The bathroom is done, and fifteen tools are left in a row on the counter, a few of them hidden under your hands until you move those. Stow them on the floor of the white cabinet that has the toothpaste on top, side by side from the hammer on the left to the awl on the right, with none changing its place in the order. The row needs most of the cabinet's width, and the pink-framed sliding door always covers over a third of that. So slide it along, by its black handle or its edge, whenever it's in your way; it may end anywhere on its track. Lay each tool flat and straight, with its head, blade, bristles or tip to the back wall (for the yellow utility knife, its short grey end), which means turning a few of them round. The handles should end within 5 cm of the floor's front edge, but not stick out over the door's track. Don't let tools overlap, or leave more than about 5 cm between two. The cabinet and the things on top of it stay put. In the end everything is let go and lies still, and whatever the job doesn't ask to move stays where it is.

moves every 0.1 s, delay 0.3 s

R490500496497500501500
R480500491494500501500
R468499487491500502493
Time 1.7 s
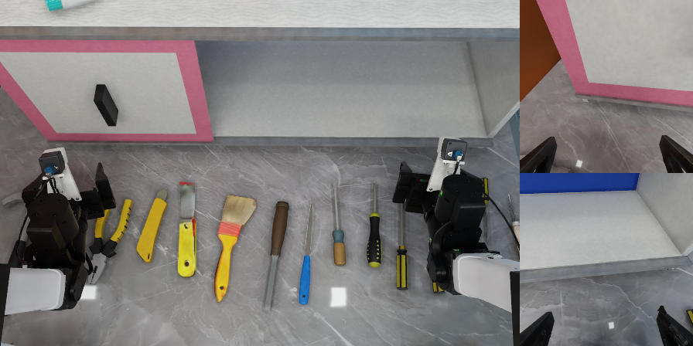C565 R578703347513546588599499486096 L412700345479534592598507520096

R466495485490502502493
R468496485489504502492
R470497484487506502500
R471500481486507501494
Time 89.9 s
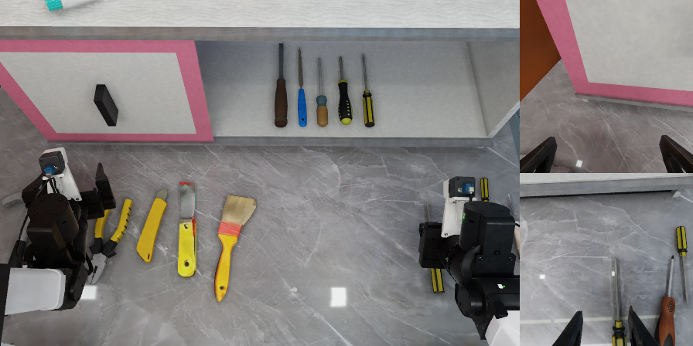C565 R575702315503577564600501494043 L412701344479534592598507520096

R500519481496496500500
R498518487498496500500
R499516490
R499513495
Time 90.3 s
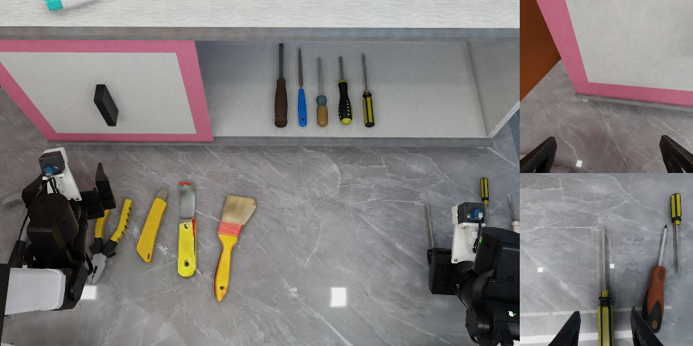C565 R579707306503580560600500494047 L412701344479534592598507520096

R499509500503498501500
R499509502503498500500
R499506503504499500500
R499504505504498500500
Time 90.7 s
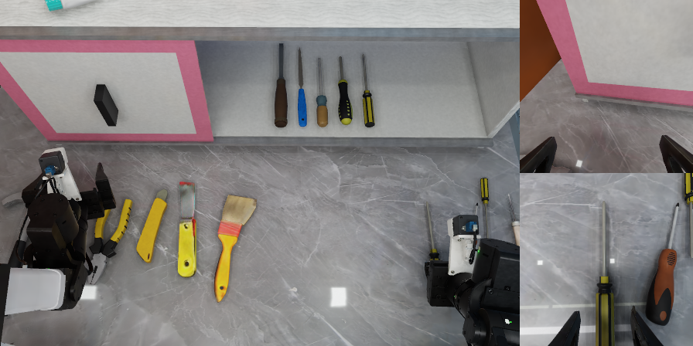C565 R579713302502582556600500496047 L412701344479534592598507520096

R499505505504499500500
R499506505504499500500
R500505505504499500500
R500501505504499500500
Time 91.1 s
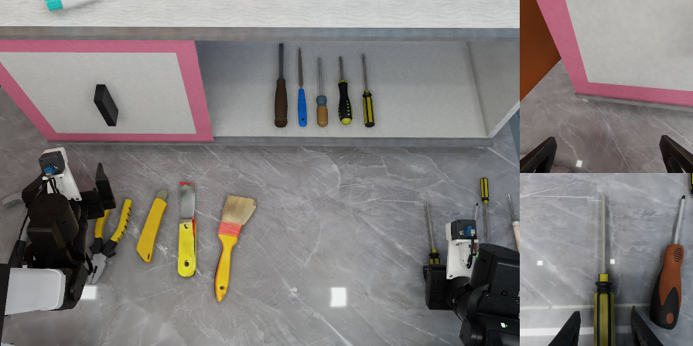C565 R579716301502582557600500496047 L412701344479534592598507520096

R500498506504499500500
R499497505504499500500
R499498504503499500500
R499498503
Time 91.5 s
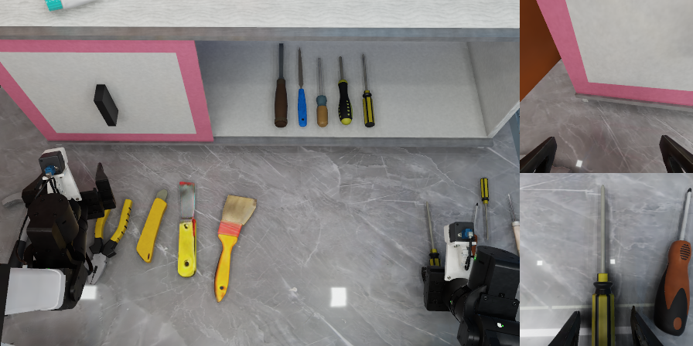C565 R579718301502582557600500496047 L412701344479534592598507520096

R499498503
R499498502
hold
hold
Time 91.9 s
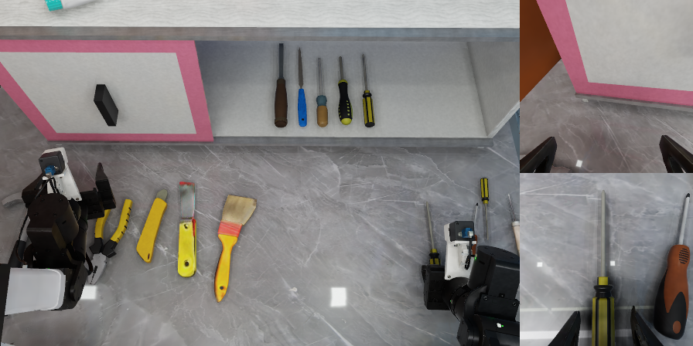C565 R579718302502581559600500497047 L412701344479534592598507520096

hold
R499501500500500500460
R499501500500500500460
R500500500500500500477
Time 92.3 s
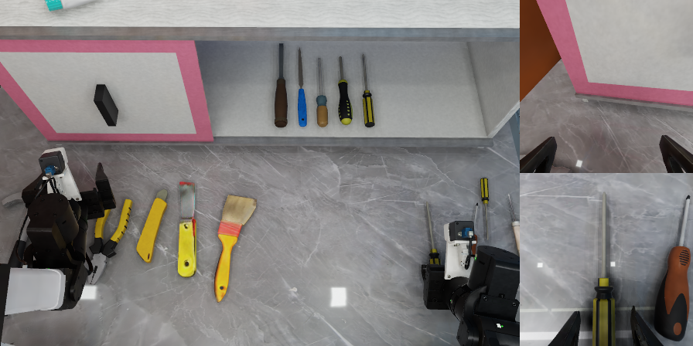C565 R579718302502581559600500497047 L412701344479534592598507520096

R501500500500500500487
R500500500500500500487
R500500500500500500487
R500491500
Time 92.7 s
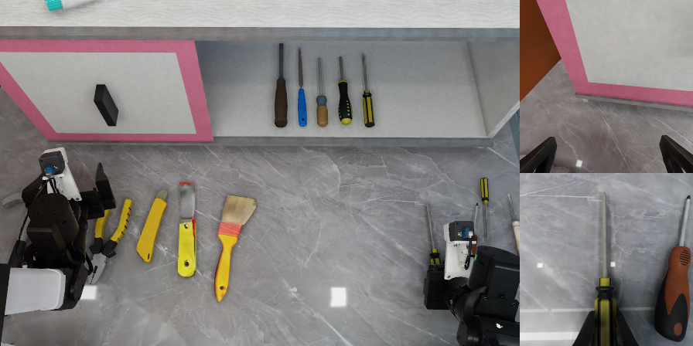C565 R579718302502580559600500497020 L412701344479534592598507520096

R501483500
R500473500
R500463503
R499460507
R498463507
R496468510496501501490
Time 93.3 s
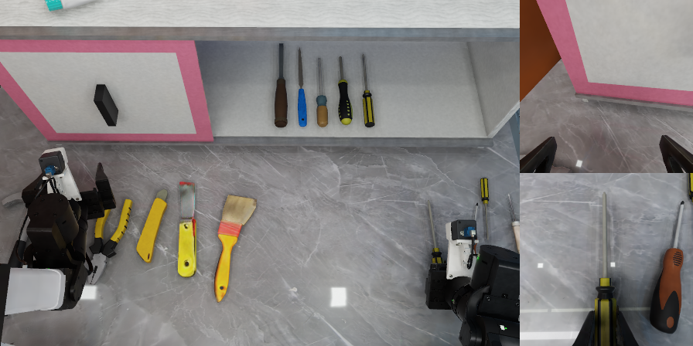C565 R579713302502580560600500497020 L412701344479534592598507520096

R497470512496502500490
R500479509497503500490
R503487504498503499490
R504495499498503499490
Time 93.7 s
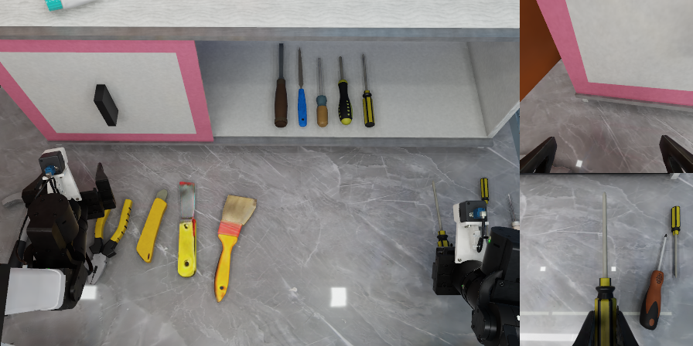C565 R577701306500579561600501499020 L412701344479534592598507520096

R503495499
R503494501
R503494501
R503494502
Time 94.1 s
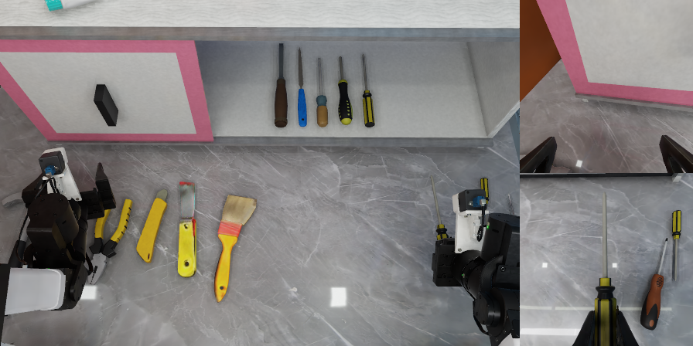C565 R577699308499581559600502499020 L412701344479534592598507520096

R502495501
R501498501
hold
hold
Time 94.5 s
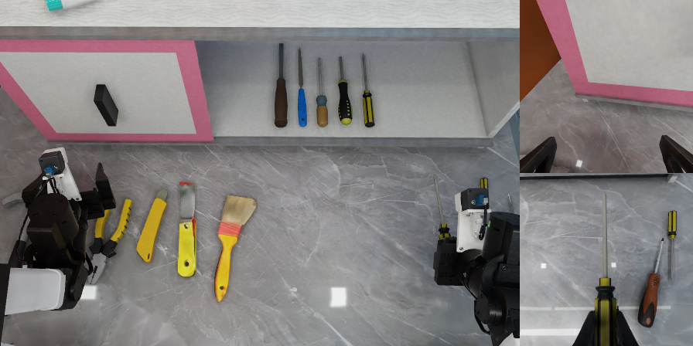C565 R578698308501581559600501497020 L412701344479534592598507520096

hold
R497499511
R495499522
R493497536
R494496546504501500490
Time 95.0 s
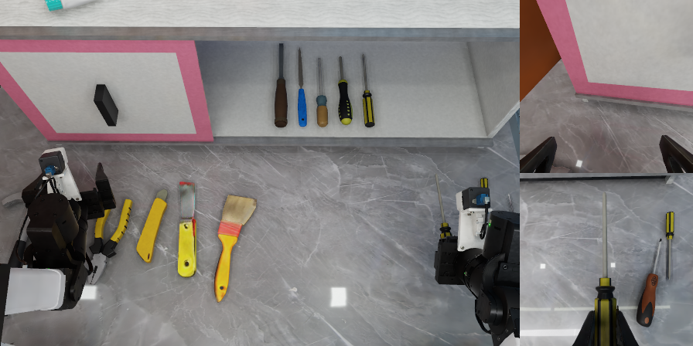C565 R578698308501581558600500497020 L412701344479534592598507520096

R494493551506502500490
R495489554508502500490
R494488555508502500490
R494490554507502500490
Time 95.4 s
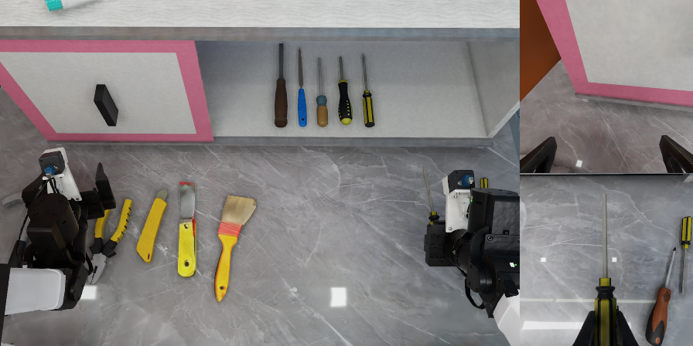C565 R575701316500585553600501499020 L412701344479534592598507520096

R493492551506502500490
R493493550505502500490
R494494550505502500490
R493495549504501500490
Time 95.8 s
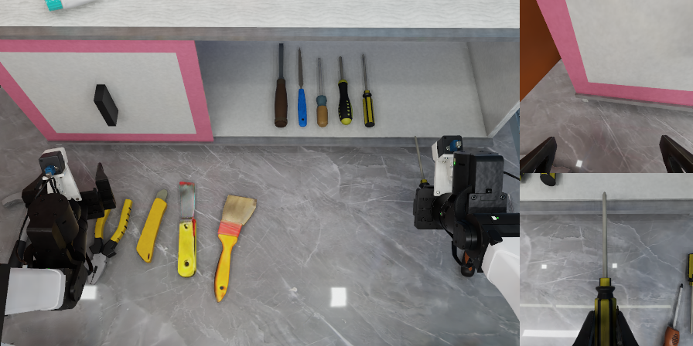C565 R572699331500584555600501498020 L412701344479534592598507520096

R493496548504501500490
R493496547503501500490
R493497547503501500490
R493498546
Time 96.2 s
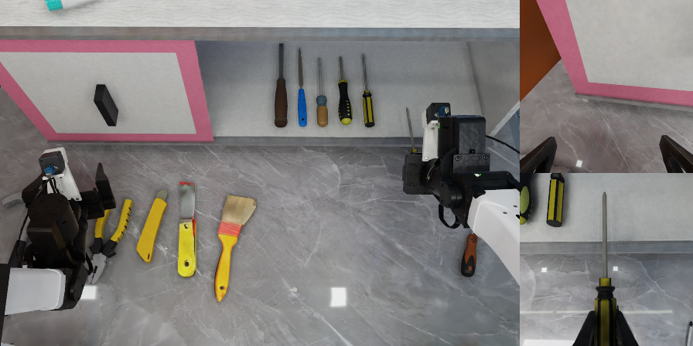C565 R569698348501583556600501498020 L412701344479534592598507520096

R493500543
R493502541
R494504537
R495506533
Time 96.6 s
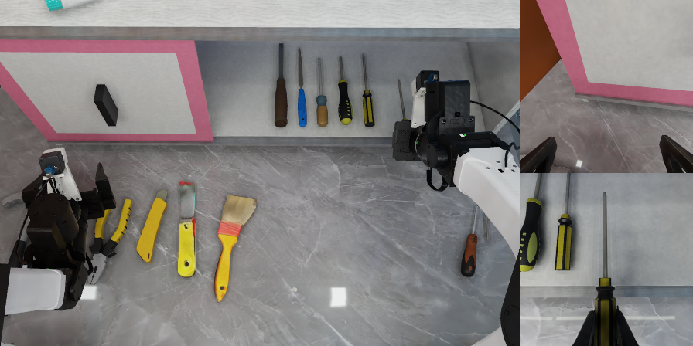C565 R567697362500581558600501497020 L412701344479534592598507520096

R497507519
R498512514
R498516511
R499516511
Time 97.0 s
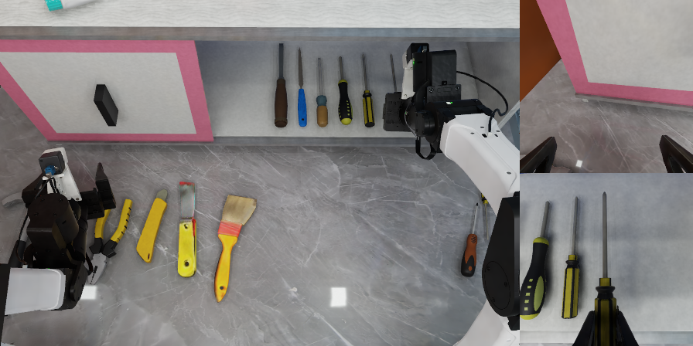C565 R564696376500580560600502497020 L412701344479534592598507520096

R499518509
R500516507
R500514507
R500512508
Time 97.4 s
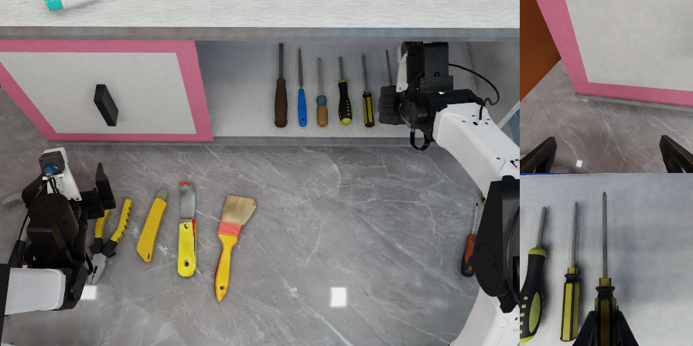C565 R564699379501581559600501497020 L412701344479534592598507520096

R500511508
R500510508
R500511508
R500510507
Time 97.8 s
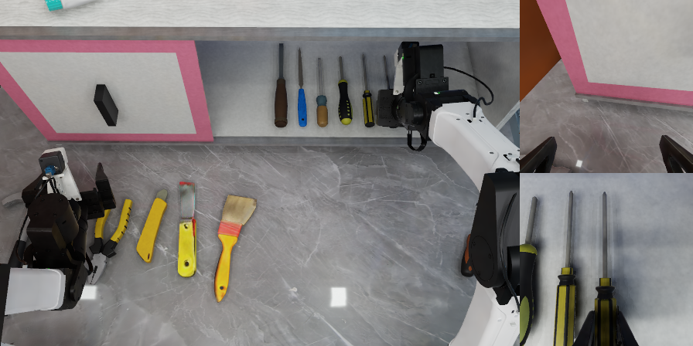C565 R564703379501582557600501497020 L412701344479534592598507520096

R501509506
R501507504
R501506504
R501506503
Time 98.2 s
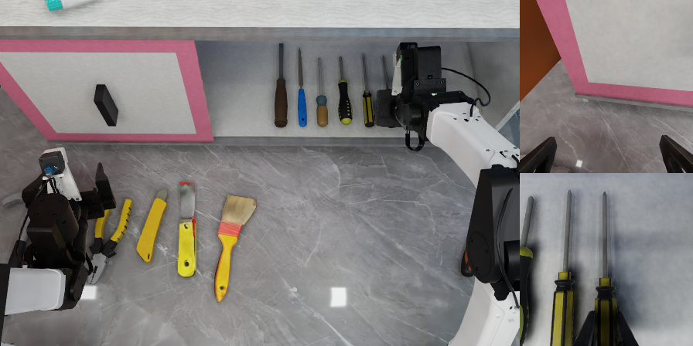C565 R563705380501582557600501497020 L412701344479534592598507520096

R501506503
R501506502
R501505501
R501503500
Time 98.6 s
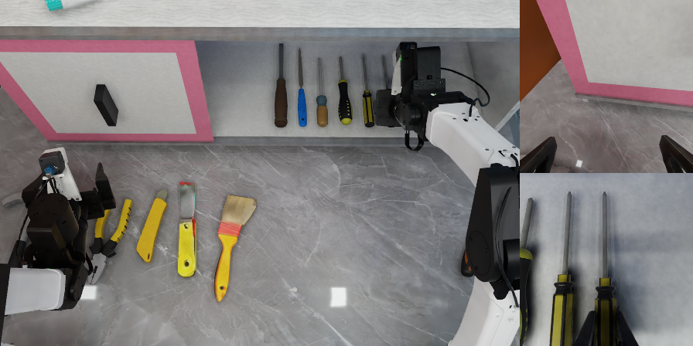C565 R563705381501582558600501497020 L412701344479534592598507520096

R500502499
R500502498
R500502498
R500502498
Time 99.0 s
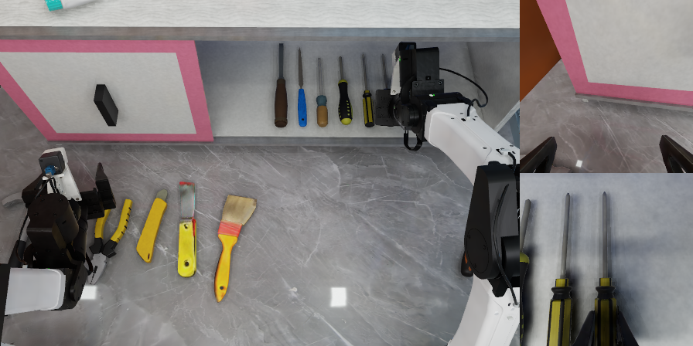C565 R564706382501581559600501497020 L412701344479534592598507520096

R500502498
R500502498
R500502498
R500502498
R500502498
R500501498
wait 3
R500500499500500500514
R500500499500500500513
R500501499500500500510
hold
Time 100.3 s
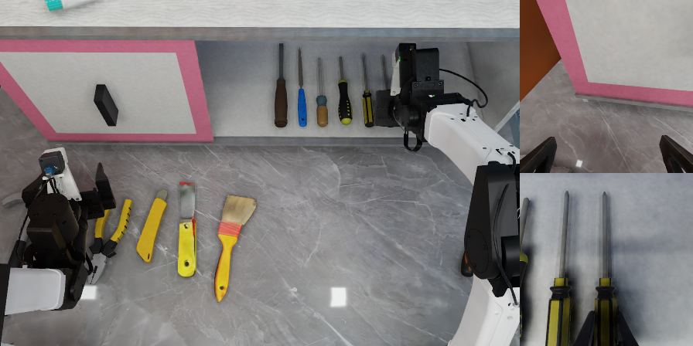C565 R564706382501581558600501497021 L412701344479534592598507520096

R500498501
R500498501
R500486502503500500500
R500474503506500500500
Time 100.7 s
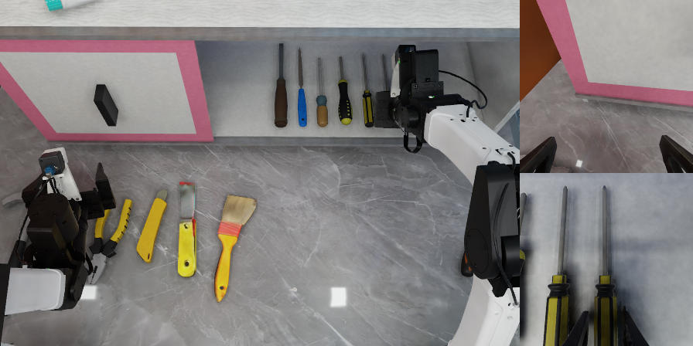C565 R564707381501582558600501497032 L412701344479534592598507520096

R499463494508500501500
R499451485511500501500
R499455473510500501500
R498464467509500501500
R498478474506500501500
R500488471503500500500
R502489469504501500500
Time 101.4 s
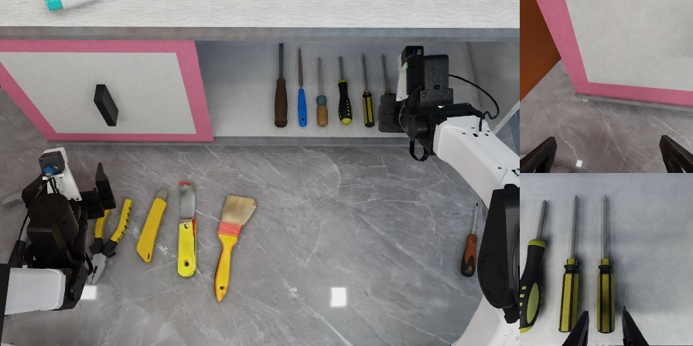C565 R564697373501578563600502497032 L412701344479534592598507520096

R502488474504501500500
R504486474505501501500
R506486474505501501500
R506490478504501501500
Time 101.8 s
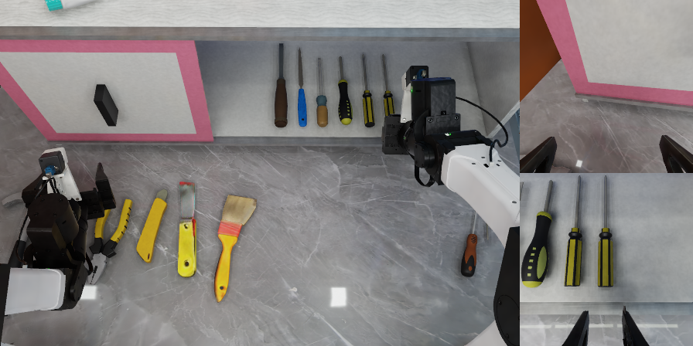C565 R564698361501579562600501497032 L412701344479534592598507520096

R510491476503503501500
R513493475503505501500
R518498466502508501506
R524498464502510500506
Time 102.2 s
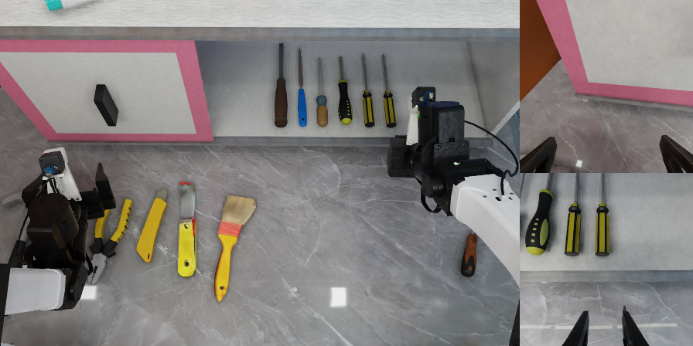C565 R565697353501578563600501497032 L412701344479534592598507520096

R526498466503510500506
R528500466502510500500
R528502465502509500505
R527503466501509500500
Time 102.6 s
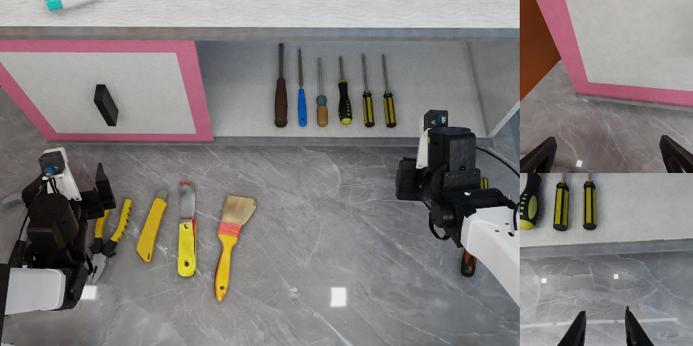C565 R569699342504578563600501492038 L412701344479534592598507520096

R526504465501508500500
R525506464500508500500
R525507462499507500505
R523509461498506500505
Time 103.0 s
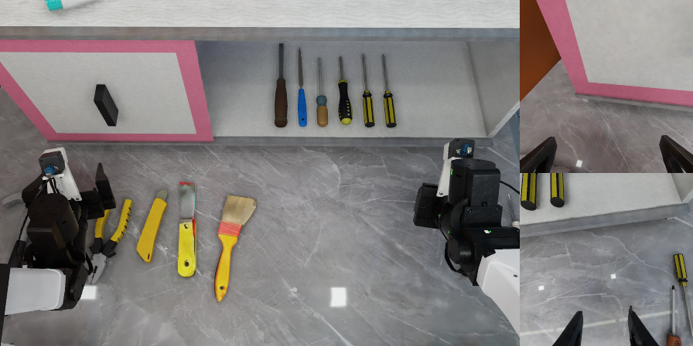C565 R577700330510577563599502483043 L412701344479534592598507520096

R521509461497505500506
R519511461497504500500
R515515464497504501505
R512518468497503501500
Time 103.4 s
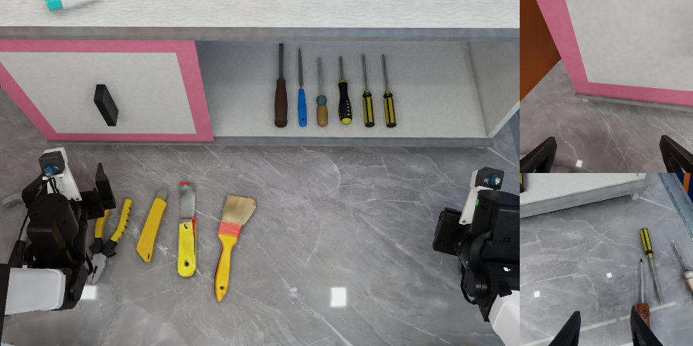C565 R586702319518576563596501472048 L412701344479534592598507520096

R505515479497501502500
R503516485497499502500
R501515490499497501500
R501514492500497501500
